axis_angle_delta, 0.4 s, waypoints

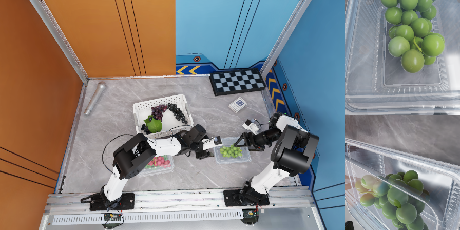R 225 -318 70, -5 67 -74, 3 -74 -67, 95. L 227 -172 40, 3 -74 -67, -100 -4 -1, 60. Camera -107 22 976, 50 0 -86, -3 -100 -1

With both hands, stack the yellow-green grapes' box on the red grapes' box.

right position: -0.4 1.1 0.5; rotation: 0.73 0.42 -0.54 2.1; gripper: 9.6
left position: -0.3 -1.1 0.4; rotation: -0.93 -0.35 -0.12 2.4; gripper: 6.0
